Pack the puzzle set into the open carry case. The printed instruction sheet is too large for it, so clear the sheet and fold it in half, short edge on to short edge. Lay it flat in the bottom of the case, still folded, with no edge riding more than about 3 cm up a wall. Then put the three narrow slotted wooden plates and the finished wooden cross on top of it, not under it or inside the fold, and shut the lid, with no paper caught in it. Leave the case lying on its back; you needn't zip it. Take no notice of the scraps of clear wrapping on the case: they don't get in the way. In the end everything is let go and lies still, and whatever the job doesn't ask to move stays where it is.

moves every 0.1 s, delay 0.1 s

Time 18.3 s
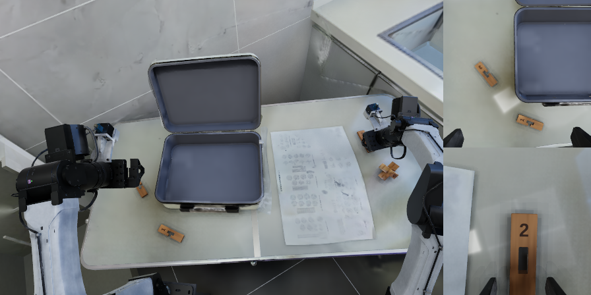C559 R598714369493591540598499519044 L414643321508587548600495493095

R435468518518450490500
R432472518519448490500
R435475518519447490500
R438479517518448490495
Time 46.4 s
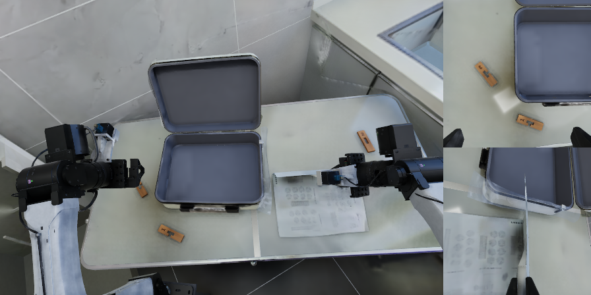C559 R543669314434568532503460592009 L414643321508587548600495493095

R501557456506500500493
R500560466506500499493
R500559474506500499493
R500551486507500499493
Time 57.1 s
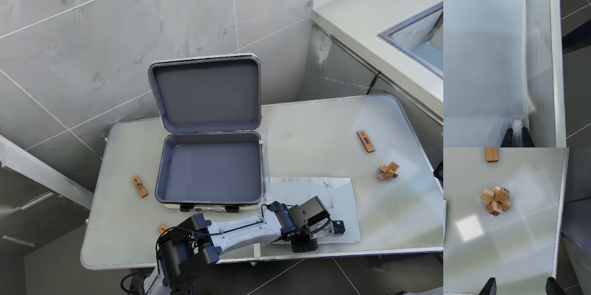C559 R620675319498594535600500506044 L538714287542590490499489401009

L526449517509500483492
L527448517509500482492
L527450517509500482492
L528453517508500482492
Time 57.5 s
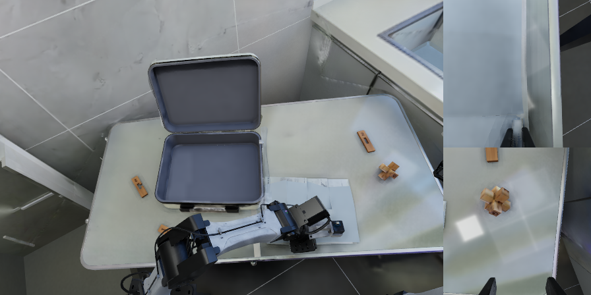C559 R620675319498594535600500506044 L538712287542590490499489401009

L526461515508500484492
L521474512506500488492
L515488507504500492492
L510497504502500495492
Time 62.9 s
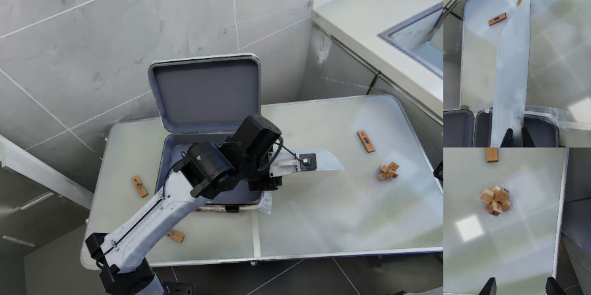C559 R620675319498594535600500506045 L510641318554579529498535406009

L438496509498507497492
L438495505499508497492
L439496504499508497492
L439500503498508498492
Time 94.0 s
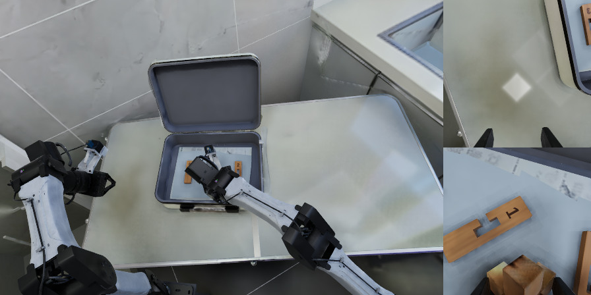C559 R465711343492582556599499516055 L387669326515593535596495473043

R496503497 L500502501
R496503497 L500502501
R496503497 L500502500
R496503497
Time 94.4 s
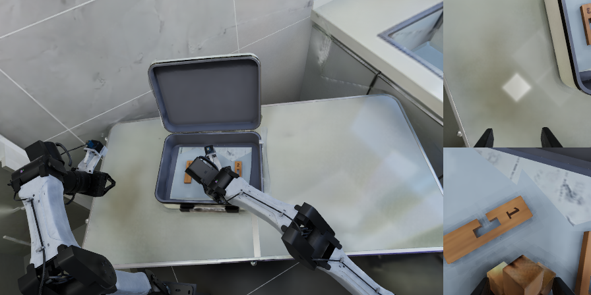C559 R465711343492582556599499516055 L386669326515593535596495473043

R497503497
R497502497
R497502497
R498502497
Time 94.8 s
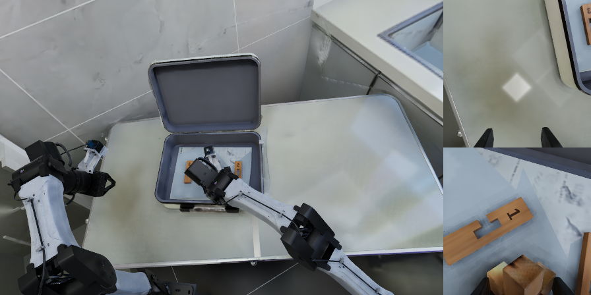C559 R465711343492581558599498516055 L386669326515593535596495473043

R498502497
R499502497
R499502497
R499501498
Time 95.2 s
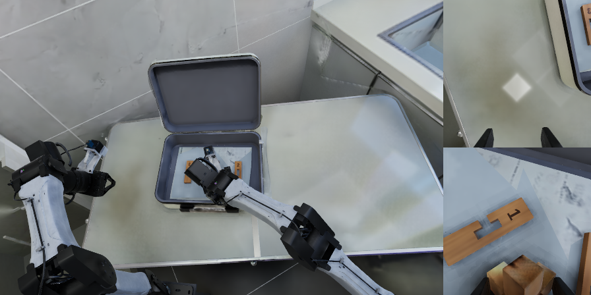C559 R464712343492581558599498516055 L386669326515593535596495473043

R499501498
R499501498
R499501498
R499501498
R499501498
R499501498
R499501498
R499501498
R499501498499499500534
R499501498499499500534
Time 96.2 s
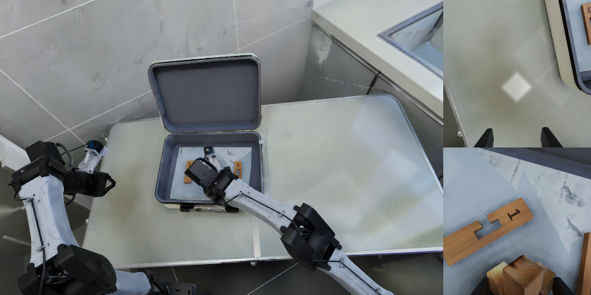C559 R464712343491582557599500517063 L386669326515593535596495473043

R500500499499500500525
R505498506503502498500
R508474506505502501500
R508452503507502504500
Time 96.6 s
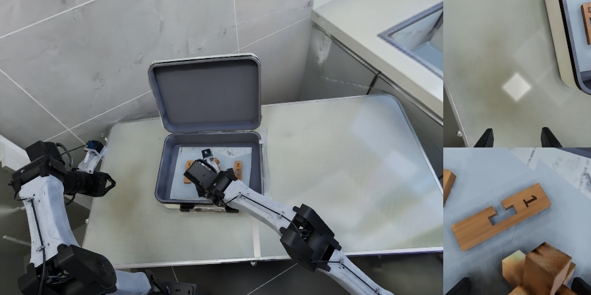C559 R462713340488584553598502520088 L386669326514593535596495473043

R508424499509500508500
R506393498512499512500
R508379507517496520500
R512381516520494525500
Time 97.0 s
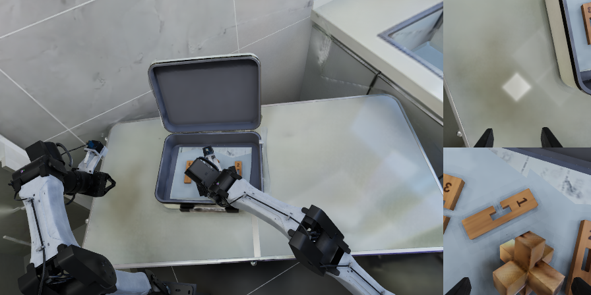C559 R464701338485582556598504521088 L386669326514593535596495473043

R524406526522491528500
R528424540524490531500
R542441552525489532500
R547442556527487534500
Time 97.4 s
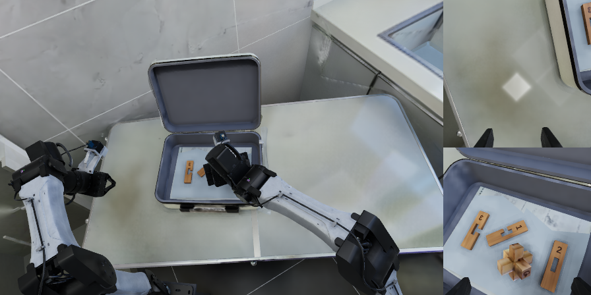C559 R477682343462567564592522532088 L386669326514593535596495473043

R550440554529484536505
R550435550530483537505
R546434550530482537505
R543437549530482536500
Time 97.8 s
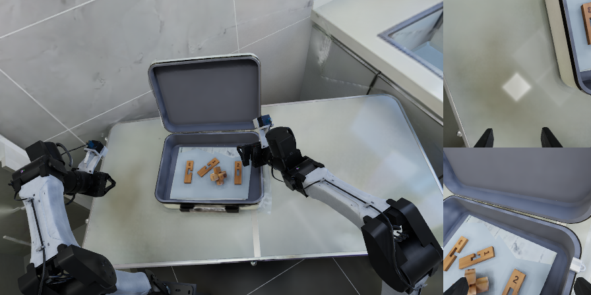C559 R498683358445548568583538540093 L386669326514593535596495473043

R529445550526485531500
R518466549520488525500
R504477550513490521500
R495473550512491520500
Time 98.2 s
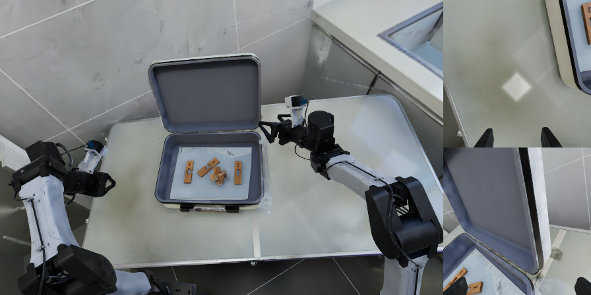C559 R513678376431520569568550554094 L386669326514593535596495473043

R494454548515493518500
R496442544518496516500
R503447529515499512500
R506459515511500508500
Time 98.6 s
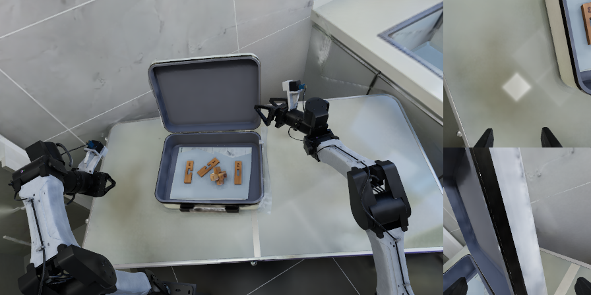C559 R509670393424500565556552565094 L386669326514593535596495473043

R507475504506500505500
R506483502504501504500
R506484503505501503500
R507484503505502503500
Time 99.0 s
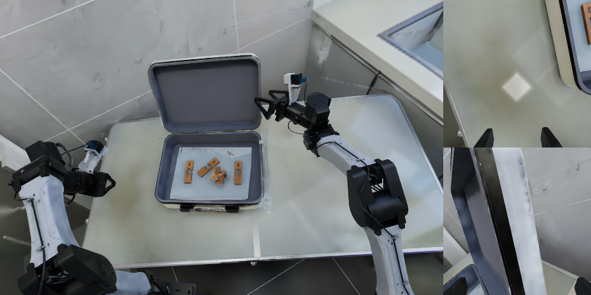C559 R509668393423498564554552566094 L386669326514593535596495473043

R506485503505502503500
R505488503503501502500
R503491502
R501495501
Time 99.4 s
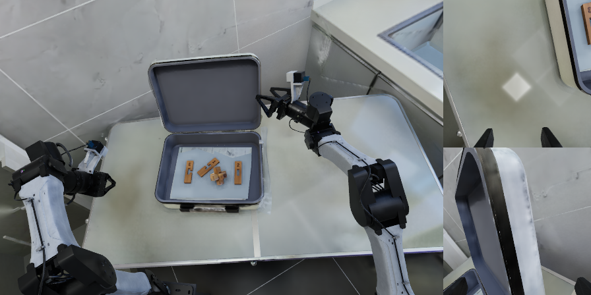C559 R511665394424494565554551568094 L386669326514593535596495473043

hold
hold
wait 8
R491507507498501499500
R483512513496501499500
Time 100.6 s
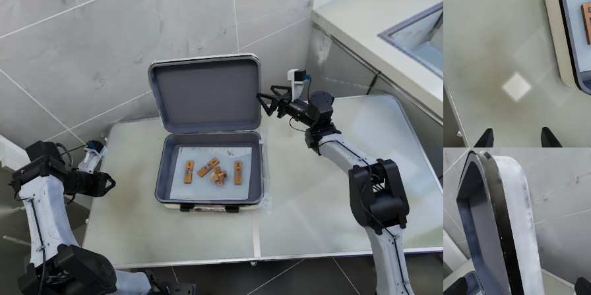C559 R511664394424494565554550568094 L386669326514593535596495473043

R478512519496501499500
R474516519495501498500
R472516517495500498500
R472511517496500498500
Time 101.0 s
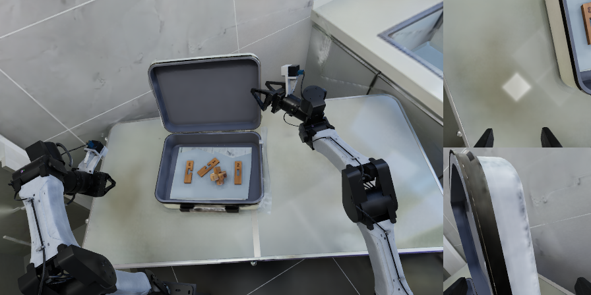C559 R505664400424494565553551568094 L386669326514593535596495473043

R478499508503499497500
R482489499509498497500
R489486487514496496500
R492482480518495495500
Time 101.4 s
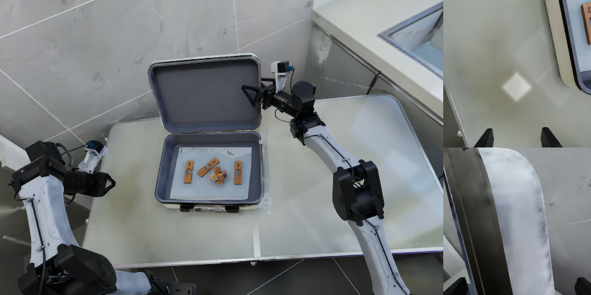C559 R499662402423492563553548570094 L386669326514593535596495473043

R494483475521493494500
R495478470522492494500
R497462462530490493500
R498449455537489492500
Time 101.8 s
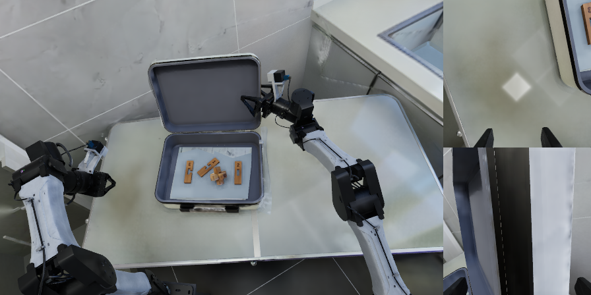C559 R498669398419494558552538577094 L386669326514593535596495473043

R500444449543488489493
R502446447545487488493
R501447440548486485491
R499447435550485484495
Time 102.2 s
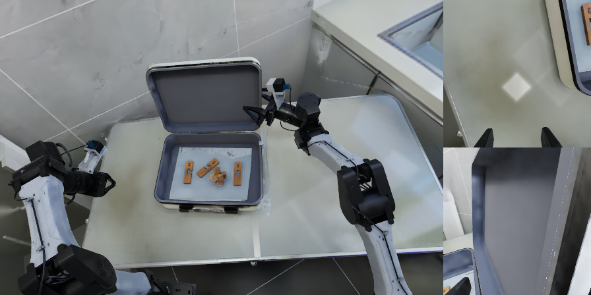C559 R499666386412493547546508588086 L386669326514593535596495473043

R498451432550486484494
R498456432549487484500
R498468433547488486495
R497481436543489487500
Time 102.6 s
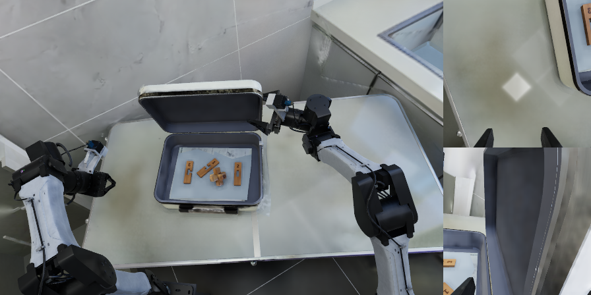C559 R499658369406494534534466588079 L386669326514593535596495473043

R497495440540490488495
R498503443538490490500
R500510447537490491500
R501514450537490492500
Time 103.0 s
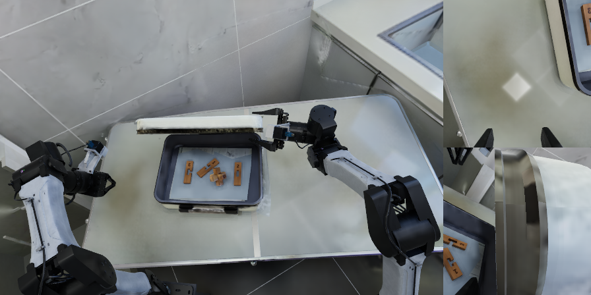C559 R498662353403499524519437575075 L386669326514593535596495473043

R500519454537491491500
R501520458538492492500
R502521464538494492500
R502523467537494491500
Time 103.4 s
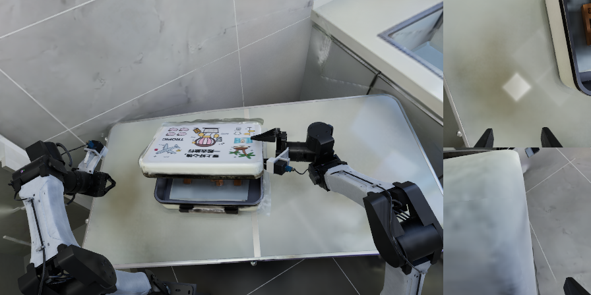C559 R498674342401504516506419558075 L386669326514593535596495473043

R501521474535496491500
R500519480532497491500
R499515482526498493500
R499513483521499494500
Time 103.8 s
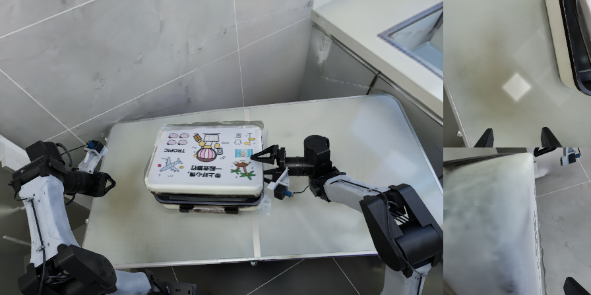C559 R497686335402512514493407535075 L386669326514593535596495473043

R500504487515499497500
R500495490510499499500
R499491493506499500500
R499491493504499500500
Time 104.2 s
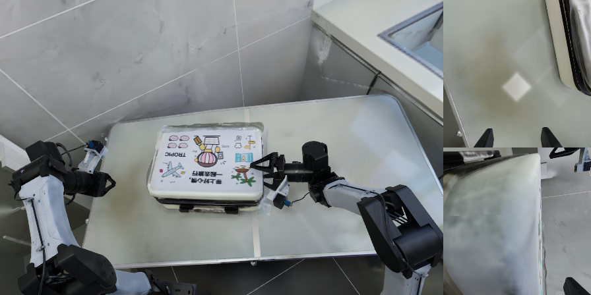C559 R497690333402515515489403523075 L386669326514593535596495473043

R500491493503499500500
R500491494503499500500
R499491494
R499491495
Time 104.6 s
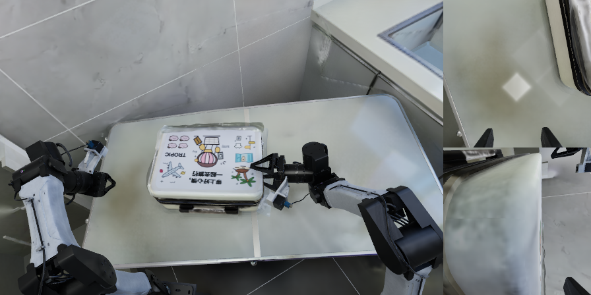C559 R498690333403516516488403522075 L386669326514593535596495473043

R499492496
R499495496
R499498497
R499499497
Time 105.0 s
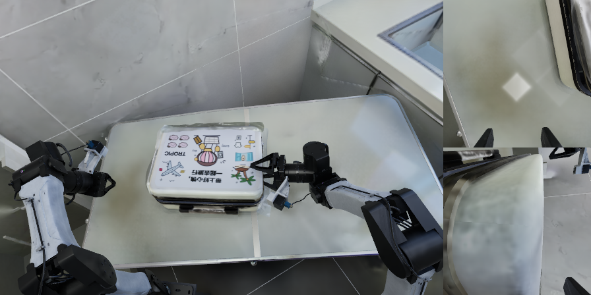C559 R498688332403516517488403520075 L386669326514593535596495473043

R499499497
R499499497
R499499498
R499499498
hold
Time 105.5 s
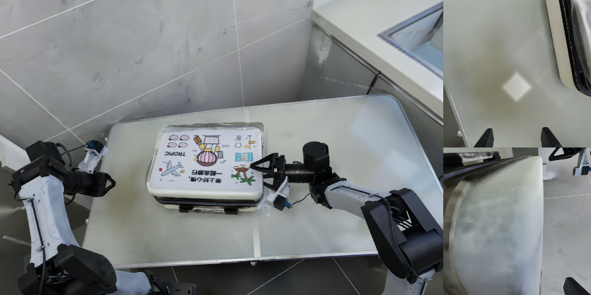C559 R498688332402515516488403521075 L386669326514593535596495473043

hold
hold
hold
hold
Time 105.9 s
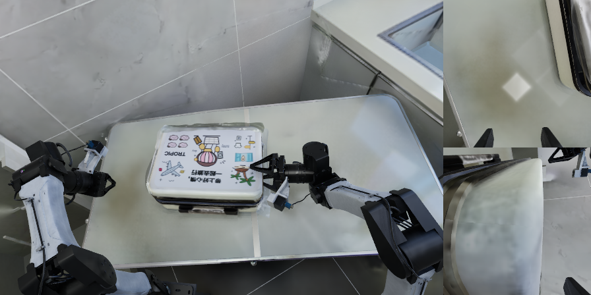C559 R497688331402515515488403521075 L386669326514593535596495473043

hold
R506505501504503497517
R511509500508505494517
R518509499508507493513
R522508502506508493500
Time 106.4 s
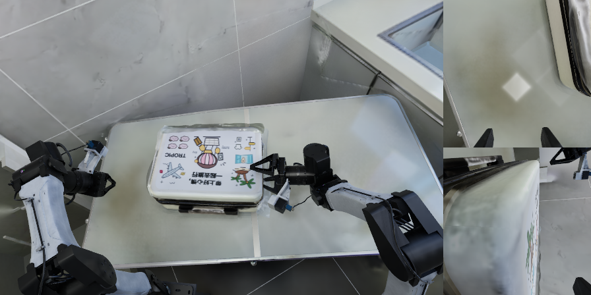C559 R499688329403517516486402516093 L386669326514593535596495473043

R527504503503510494500
R531502504501510495500
R539501504500512496500
R542500504499513496500
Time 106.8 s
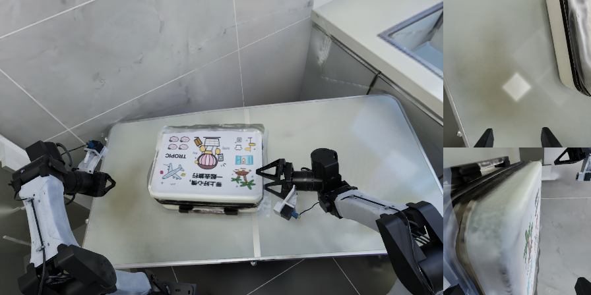C559 R504687326404519520484402515094 L386669326514593535596495473043

R532507504498510496500
R519514505496507496500
R510519506495505496500
R508520506495504496500
